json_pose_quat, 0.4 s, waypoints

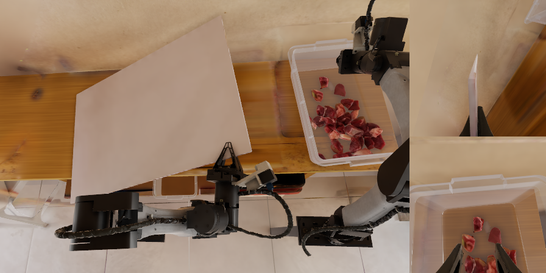R 487 -351 185, 62 1 -78, 1 -100 0, 39. L 188 7 259, 100 -5 6, 4 -42 -91, 3. Camera -6 22 872, 34 7 -94, 2 -100 -7
{"right": {"position": [0.487, -0.351, 0.185], "rotation": [0.001, -0.944, -0.006, -0.330], "gripper": 0.039}, "left": {"position": [0.188, 0.007, 0.259], "rotation": [0.378, -0.567, 0.385, -0.623], "gripper": 0.003}}

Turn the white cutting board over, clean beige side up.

{"right": {"position": [0.486, -0.350, 0.184]}, "left": {"position": [0.179, -0.026, 0.267], "rotation": [0.342, -0.509, 0.416, -0.672], "gripper": 0.000}}
